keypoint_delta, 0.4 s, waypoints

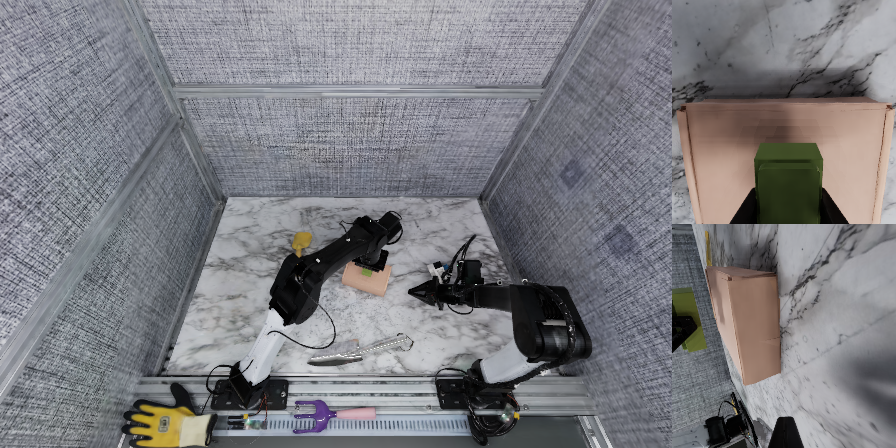R 247 840 405, -83 49 28, 45 87 -18, 0. L 108 799 479, 7 98 20, 94 1 -34, 32. Camera 881, 0 77 64, 100 0 0

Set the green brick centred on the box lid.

R500500500500500500500500500 L499515500490500504511501496
